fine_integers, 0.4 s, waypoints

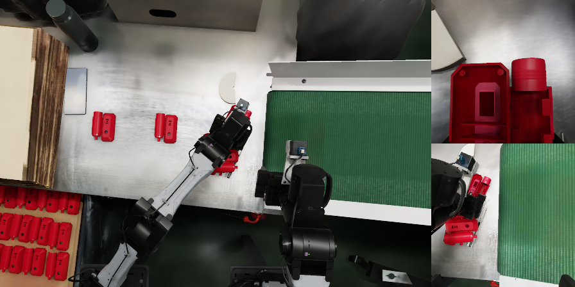R 317 -239 303, 53 2 -85, -5 -100 -5, 94. L 475 -137 16, 46 -24 -86, -47 -88 -1, 71. Camera 286 -92 1083, 12 1 -99, 0 -100 -1
31650,-23884,30340,-29857,1015,-8522,9395,47508,-13694,1614,28242,-7074,7888,7075

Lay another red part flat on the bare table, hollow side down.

38639,-20858,29340,-27541,2845,-9841,9456,46504,-12698,6614,28286,-7029,7866,5956
